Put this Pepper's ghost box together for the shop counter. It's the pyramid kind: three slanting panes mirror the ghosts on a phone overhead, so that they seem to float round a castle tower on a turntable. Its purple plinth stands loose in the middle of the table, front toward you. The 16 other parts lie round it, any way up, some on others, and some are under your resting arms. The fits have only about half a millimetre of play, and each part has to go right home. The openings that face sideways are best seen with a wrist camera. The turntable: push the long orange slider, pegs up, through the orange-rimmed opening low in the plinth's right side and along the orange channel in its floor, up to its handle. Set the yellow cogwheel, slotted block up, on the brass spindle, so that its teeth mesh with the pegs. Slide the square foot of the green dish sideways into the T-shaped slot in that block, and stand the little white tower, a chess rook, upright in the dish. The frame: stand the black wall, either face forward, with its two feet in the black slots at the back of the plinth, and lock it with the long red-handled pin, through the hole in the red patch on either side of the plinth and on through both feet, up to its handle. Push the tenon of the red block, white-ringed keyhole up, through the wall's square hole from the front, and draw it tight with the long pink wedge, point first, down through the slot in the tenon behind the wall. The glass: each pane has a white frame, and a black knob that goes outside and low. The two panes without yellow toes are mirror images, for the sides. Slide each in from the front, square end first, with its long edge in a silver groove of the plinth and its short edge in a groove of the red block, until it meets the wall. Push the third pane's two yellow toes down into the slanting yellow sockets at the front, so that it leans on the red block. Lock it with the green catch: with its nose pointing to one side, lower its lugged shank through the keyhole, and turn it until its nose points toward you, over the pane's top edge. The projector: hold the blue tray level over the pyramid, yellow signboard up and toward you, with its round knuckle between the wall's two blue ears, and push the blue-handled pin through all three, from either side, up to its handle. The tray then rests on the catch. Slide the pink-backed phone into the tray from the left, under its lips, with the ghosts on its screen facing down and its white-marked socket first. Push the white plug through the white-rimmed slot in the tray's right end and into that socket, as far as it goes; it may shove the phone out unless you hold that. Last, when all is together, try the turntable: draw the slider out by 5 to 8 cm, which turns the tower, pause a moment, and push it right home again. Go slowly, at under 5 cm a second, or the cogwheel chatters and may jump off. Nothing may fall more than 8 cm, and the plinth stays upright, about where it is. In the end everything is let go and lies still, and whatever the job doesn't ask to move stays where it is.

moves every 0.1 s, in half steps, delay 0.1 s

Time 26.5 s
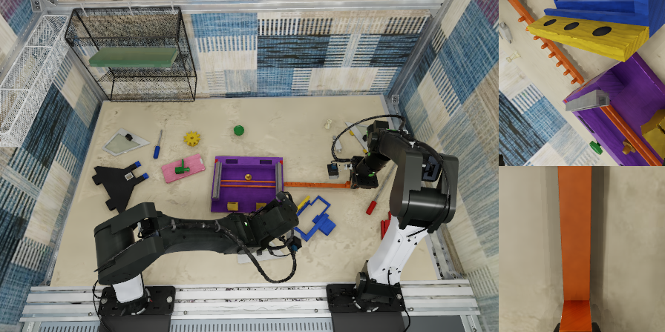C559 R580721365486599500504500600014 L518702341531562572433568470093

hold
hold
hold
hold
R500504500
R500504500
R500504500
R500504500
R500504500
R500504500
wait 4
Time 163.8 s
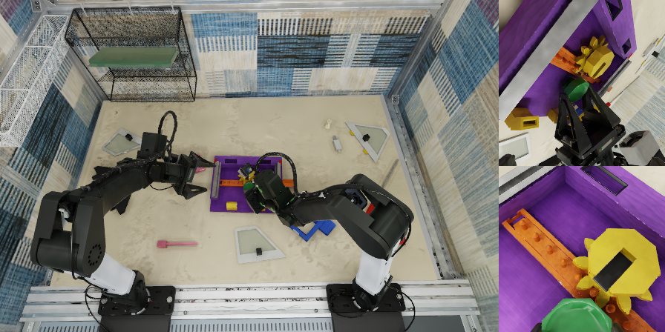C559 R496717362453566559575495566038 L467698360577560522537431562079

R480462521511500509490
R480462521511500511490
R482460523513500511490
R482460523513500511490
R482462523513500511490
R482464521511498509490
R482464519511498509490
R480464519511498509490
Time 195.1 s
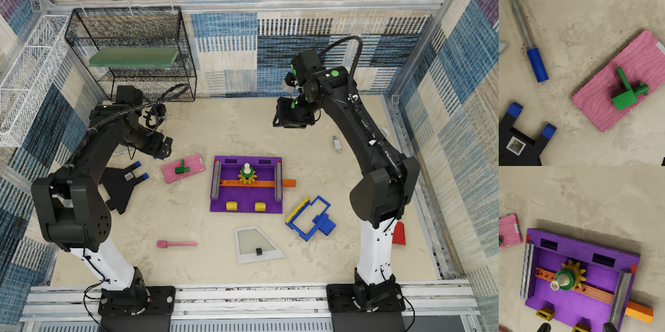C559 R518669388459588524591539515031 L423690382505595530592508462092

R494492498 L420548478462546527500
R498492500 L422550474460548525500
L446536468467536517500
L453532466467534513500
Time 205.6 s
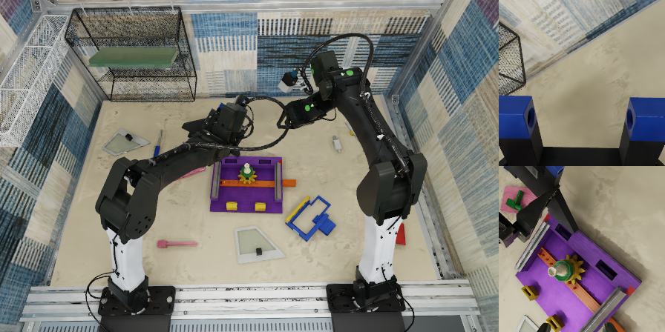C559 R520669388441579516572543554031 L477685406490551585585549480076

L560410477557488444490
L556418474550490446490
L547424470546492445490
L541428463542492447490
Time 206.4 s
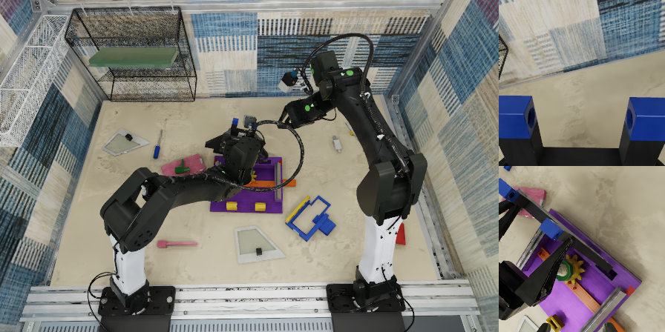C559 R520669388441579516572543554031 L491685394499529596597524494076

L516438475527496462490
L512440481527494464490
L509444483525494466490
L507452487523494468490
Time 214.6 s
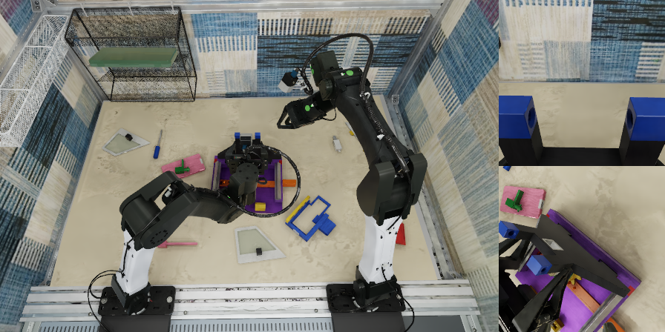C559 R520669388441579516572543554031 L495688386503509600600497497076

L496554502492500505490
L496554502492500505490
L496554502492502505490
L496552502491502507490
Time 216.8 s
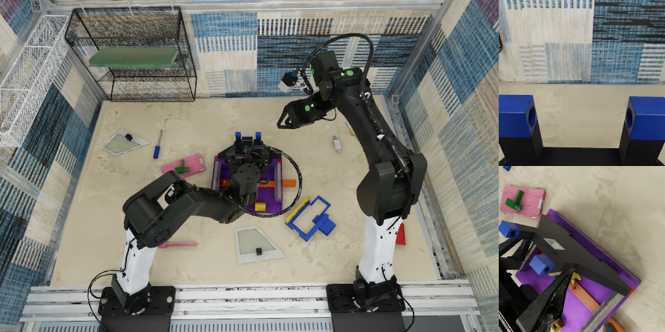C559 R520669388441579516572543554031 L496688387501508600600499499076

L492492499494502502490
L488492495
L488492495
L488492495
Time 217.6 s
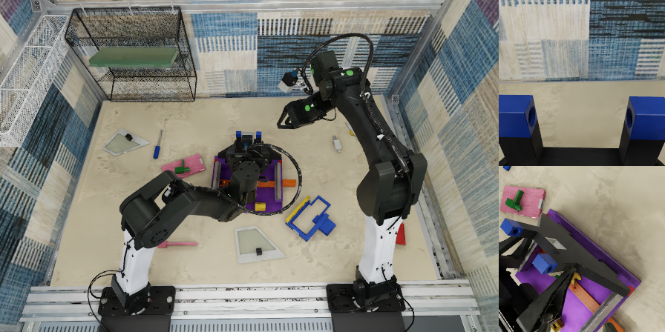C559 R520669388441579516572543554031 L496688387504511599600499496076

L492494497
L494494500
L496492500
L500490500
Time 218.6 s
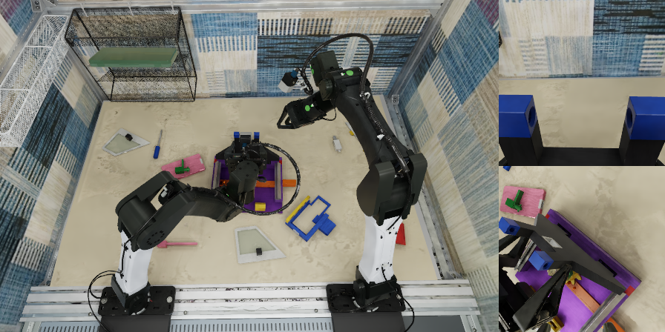C559 R520669388441579516572543554031 L494689387503512599600500497076

L502492500
L502494500
L500494502
L504496500
L506496498502502498490
L506496498
L504496498
L504498498
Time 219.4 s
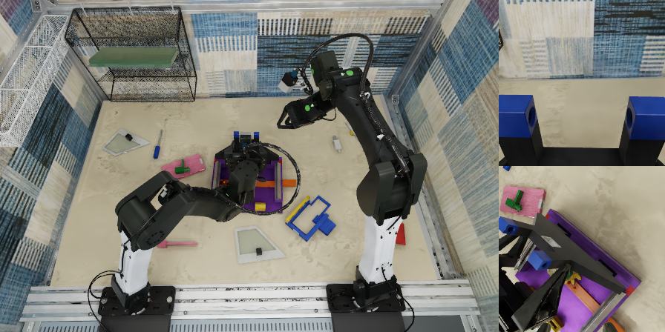C559 R520669388441579516572543554031 L494688387502512599600501498076

hold
hold
hold
hold
hold
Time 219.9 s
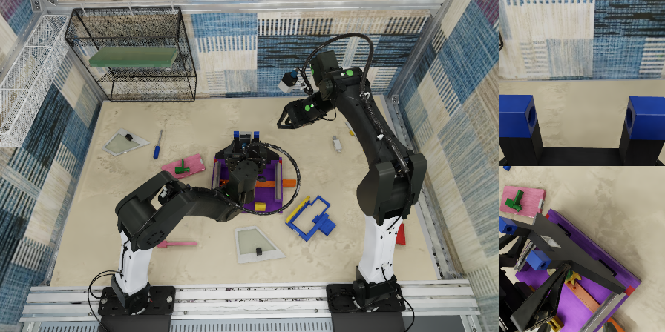C559 R520669388441579516572543554031 L494688387502511599600500498076

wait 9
L500504500
L500506502
L500508500
L500508502
L496510498
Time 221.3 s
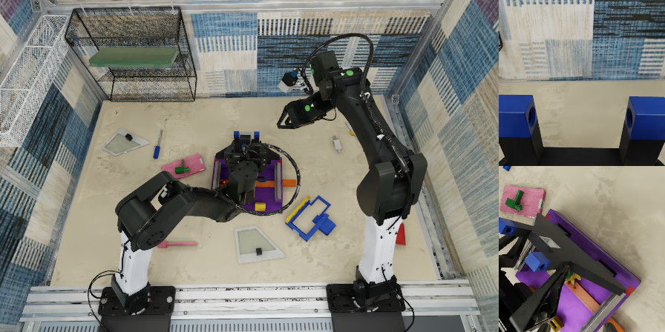C559 R520669388441579516572543554031 L494688387503511599600500497076

L494512496
L492514501
L493510509
L499510510
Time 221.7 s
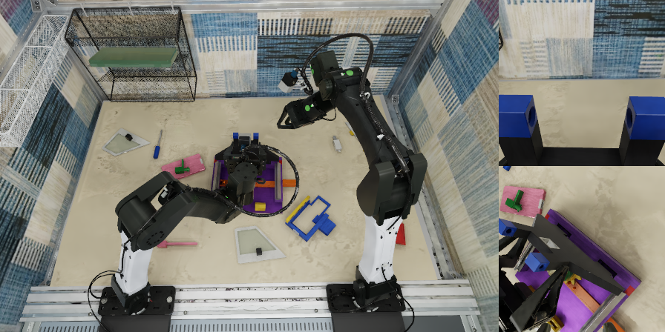C559 R520669388441579516572543554031 L494688386503511599600499497076

L503510508
L508512505
L506514504
L504514500
L502514498
L496516502
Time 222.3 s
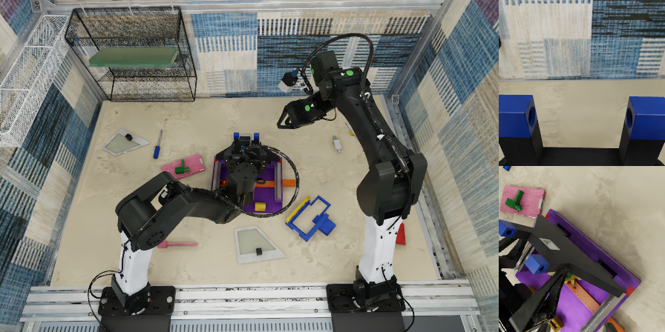C559 R520669388441579516572543554031 L494688386504511599600499496076

L489518507
L489522511
L491522513
L497522508
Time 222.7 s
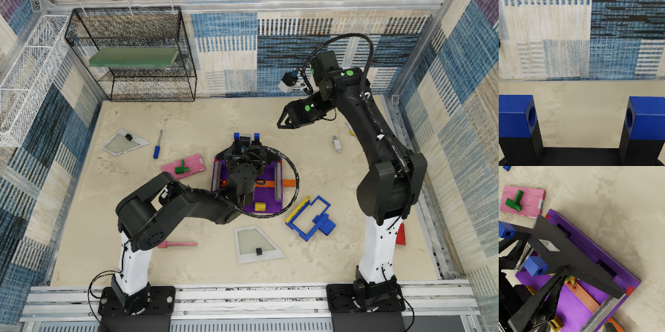C559 R520669388441579516572543554031 L495688386504510599600498496076

L502524504
L500532506
L497538508
L497536510
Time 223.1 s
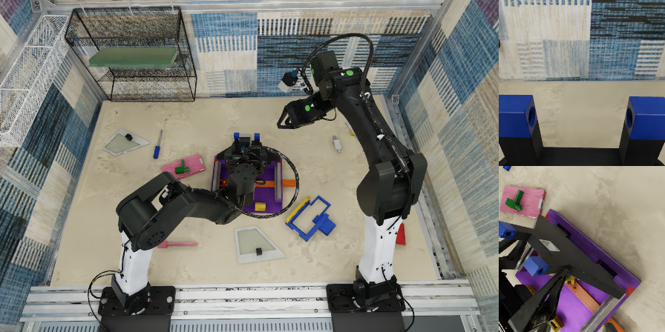C559 R520669388441579516572543554031 L495688386504510599600498496076

L495536510
L495542510
L495542510
L497546508
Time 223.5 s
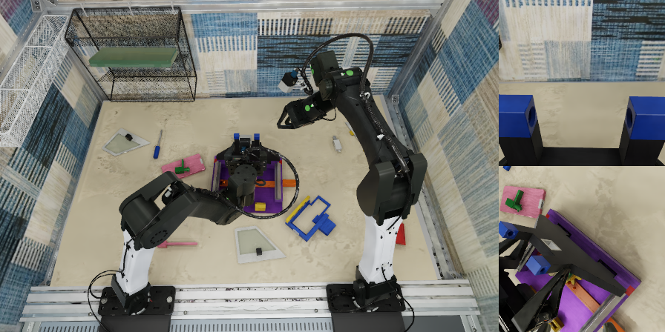C559 R520669388441579516572543554031 L494689386503509600600499497076

L499548508
L497544508
L497538508
L497532508
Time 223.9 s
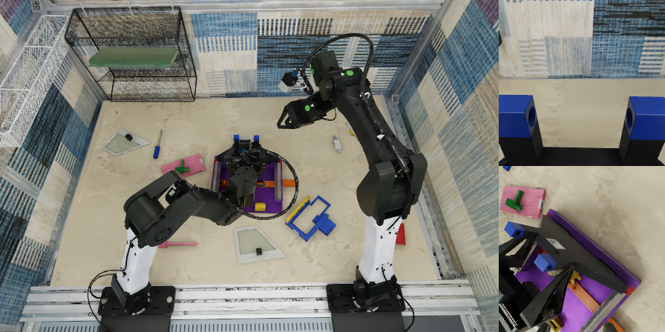C559 R520669388441579516572543554031 L494692386503509600600499497076

L498530506
L498530506
L498530506
L500526506
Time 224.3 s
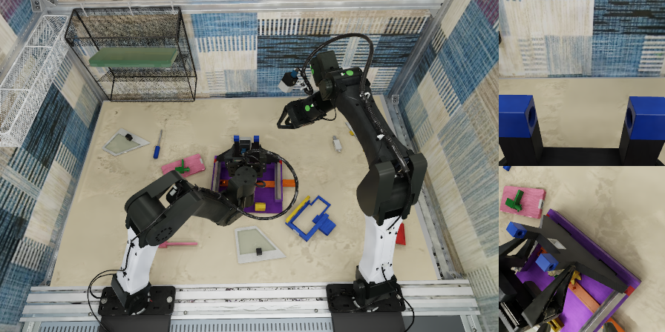C559 R520669388441579516572543554031 L494693386503509600600499497076

L502518504
L502516502
L502514502
L500514502
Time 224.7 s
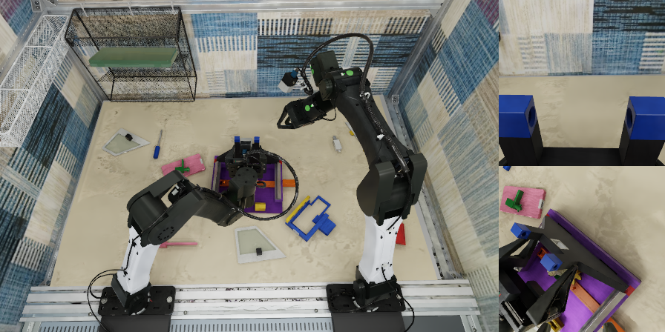C559 R520669388441579516572543554031 L494693386503509600600500497076

L500514502
L500514502
L500514502
L500514502
L500514502
L500514502
L500514502
L500514500
L500514500498500500518
L500514500498500500518
L500514500498500500516
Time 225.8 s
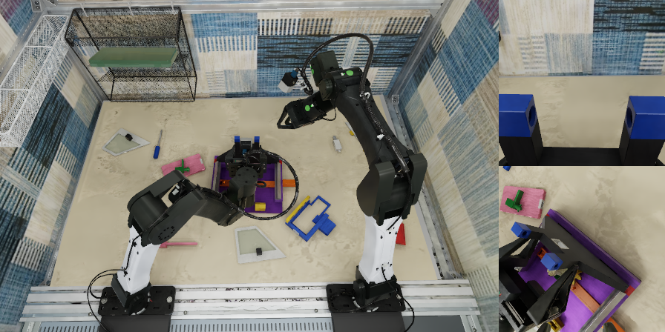C559 R520669388441579516572543554031 L495694387503510599600499497084

hold
hold
hold
R522506496500512494510 L498490470
R547512492499522490510 L498480444502500504500
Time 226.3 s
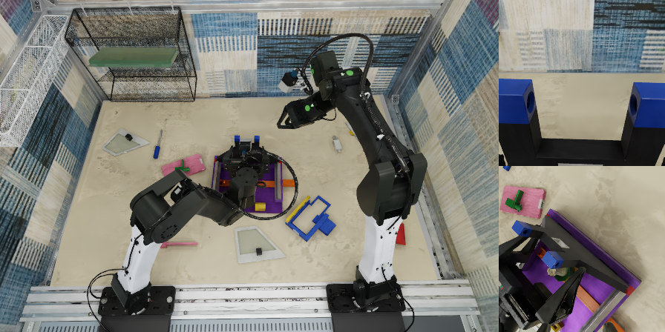C559 R520669388441579516572543554031 L494695387503510599600498498092

R572514484497532484506 L500484422500510502500
R588498483506540480500 L507482414500518498500
R571484492509534485500 L503472438503516492500
R569490487511534485500 L506460450505520484500
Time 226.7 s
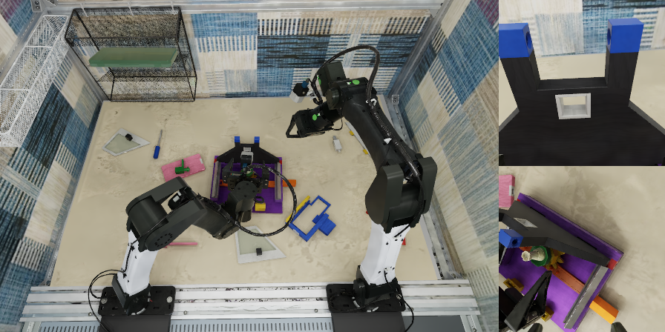C559 R528676385449584517581540543041 L495700377508515599600503491092

R571500488509536483500 L510454451506526478500
R567508485505532484500 L512456453508524479500
R572504484507536485500 L516456449506528478500
R574506482509538483500 L518456445506530476500
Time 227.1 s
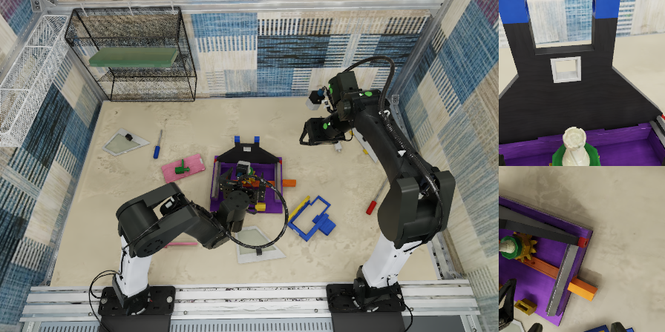C559 R540678380461589525591533527041 L495702368521519596598500479092

R568506477509534485500 L514454449506528478500
R570506477511536485500 L514452445506530476500
R572510478511536483500 L515454441506530476500
R568510477509534485500 L511456443506528476500
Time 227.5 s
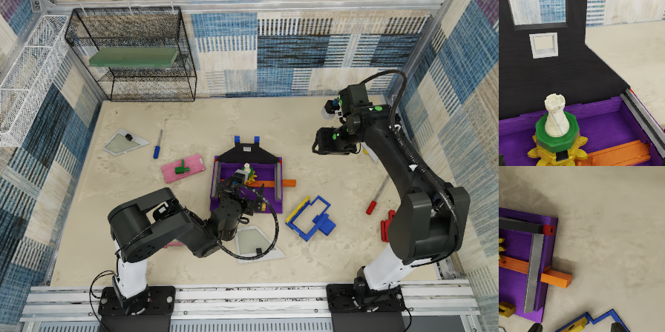C559 R548682375470591530595527514041 L495703361533521592594496467092

R570512475511536485500 L511454439504530476500
R570514471511538483500 L509452439504530476500
R567516469511536483500 L509452440504528476500
R569514469511538483500 L511450461508520479500
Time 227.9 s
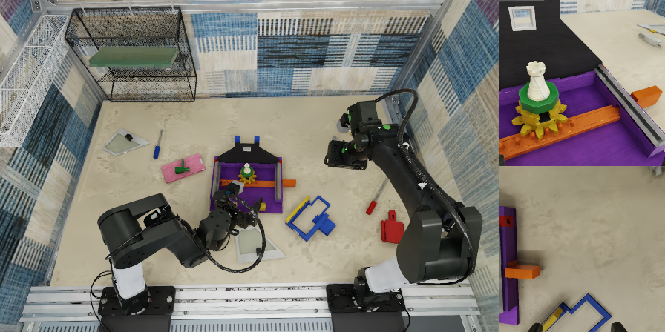C559 R559688367483593534598519496041 L495705351548524584588489453092

R571518469513538483500 L512450481510512481500
R569518467511538483500 L509448493511506483500
R567520463513538483500 L506450496511502485500
R567522463513538483500 L502452498511500487500
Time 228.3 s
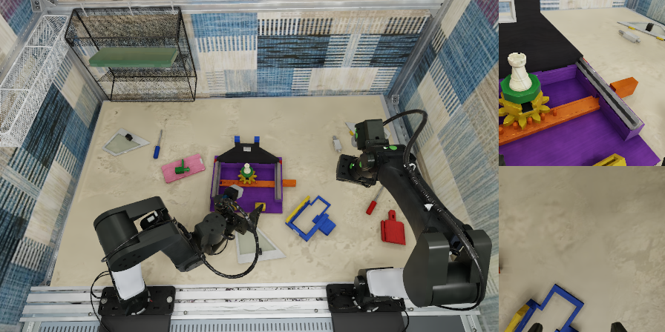C559 R568693359496593536597512480041 L496704347555524580584485447092

R567522463513538483500 L502452500511500487500
R567524463513538483500 L502458500511500489500
R565524463513538483500 L502474500507500492500
R561524463513536483500 L500492500
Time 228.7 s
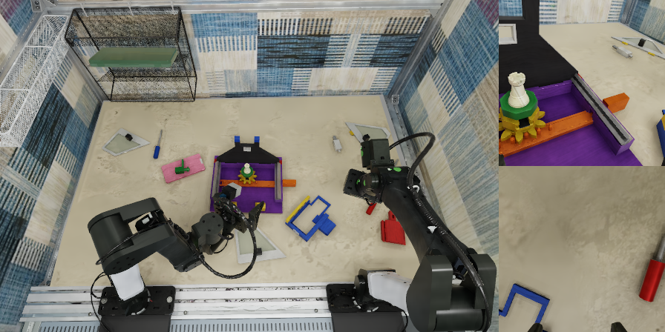C559 R576699351508592538593507464041 L496699347556518581583483446092

R548510478513528485500
R541506485513524485500
R537504487513522487500
R537508483511520487500
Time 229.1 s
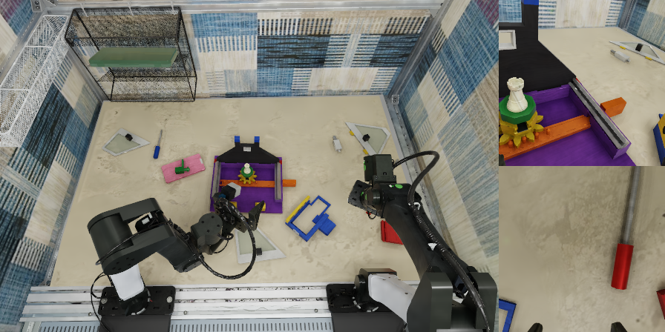C559 R582703345517591539588503453041 L497698347557516581582482446092

R535506485509520489500
R531502490509516489500
R529500492509514491500
R527498492509514491500
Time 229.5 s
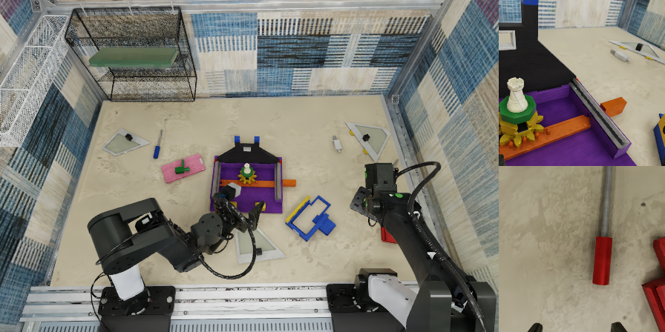C559 R585706341522590538585502448041 L497698347557516581582482446092

R525498492509514491500
R525500494507512491500
R523500494507512491500
R520496498507510491500
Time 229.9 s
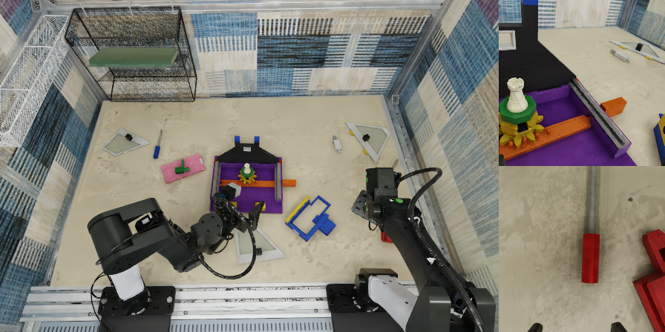C559 R587708339525589538583501444041 L497698347557516581582483446092

R518492499507508492500
R516490503507506492500
R514490503507506492500
R514492503505504492500
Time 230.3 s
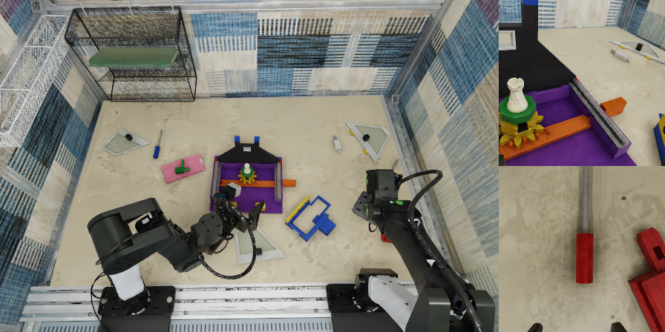C559 R587708339526589539582501442041 L497698347557516581582483446092

R514492503505504492500
R512494503504504494500
R508496501
R504498500
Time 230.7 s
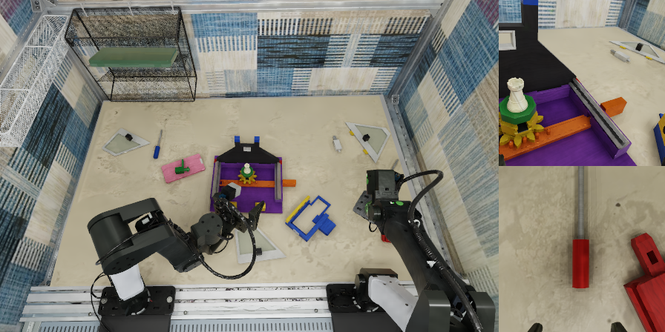C559 R589707339529587540581500441041 L497698347557516581582483446092

hold
hold
hold
hold
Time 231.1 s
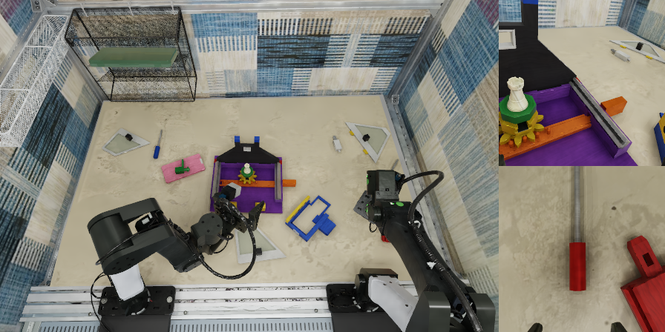C559 R589707339530587540580500441041 L497698347557517581582483446092

R505522510
R512544523
R510542521
R508540525
R506530531506494500500
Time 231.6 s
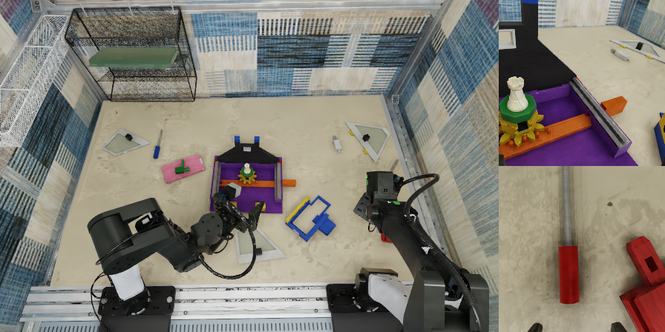C559 R591713340531587537579498438041 L497698347557517581582483446092

R504524526504494502500
R502526522502492502500
R500522524504492502500
R501522518502492502500
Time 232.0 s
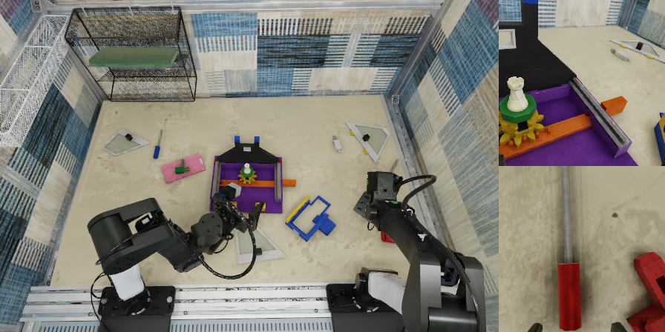C559 R593717343532587539579499438041 L497698347557517581582483446092

R499522516500492504500
R499518516502494504500
R497520516502494504500
R495516512500494504500
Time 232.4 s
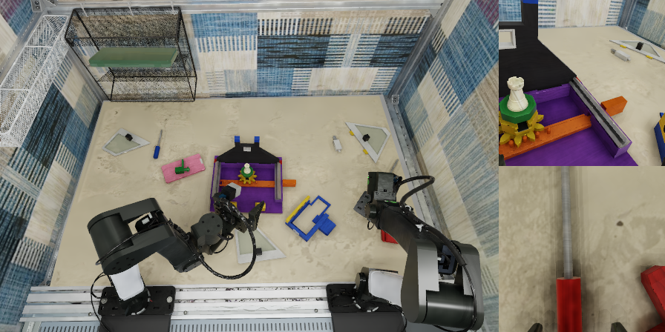C559 R594719345532586539579499438041 L497698347557517581582483446092

R495516510500494504500
R497518510500494504500
R497520510500494504500
R496516506498494504500
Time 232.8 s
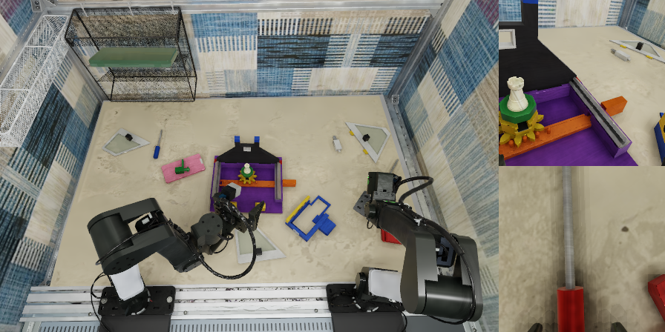C559 R595721346532586540579499438041 L497698347557517581582483446092

R494510506500492502500
R494506504500494502500
R492506501498494504500
R492506501498494504500
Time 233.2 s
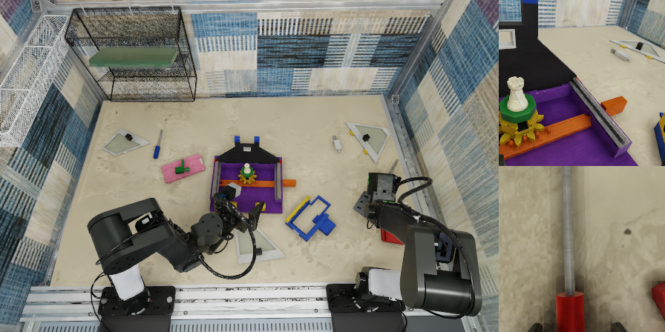C559 R595722346532586540579500439041 L497698347557517581582483446092

R492506501498494504500
R494506502498494502500
R496504502
hold
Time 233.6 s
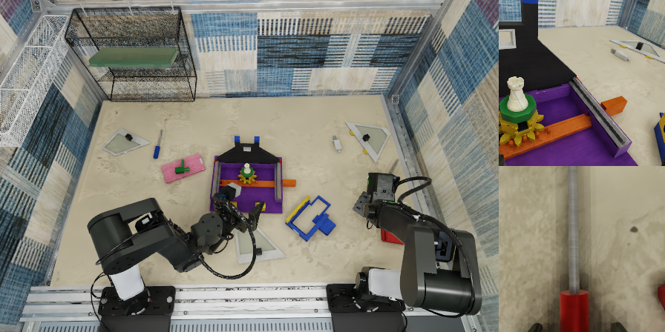C559 R594723346530587540580500440041 L497698347557517581582483446092

hold
hold
hold
R500500500500500500460
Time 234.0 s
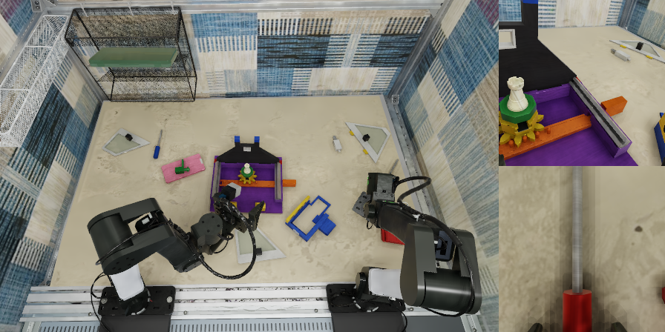C559 R594723346529587540581500441041 L497698347557517581582483446092

R500500500500500500460
R500500500500500500480
R500500500500500500485
R500500500500500500485
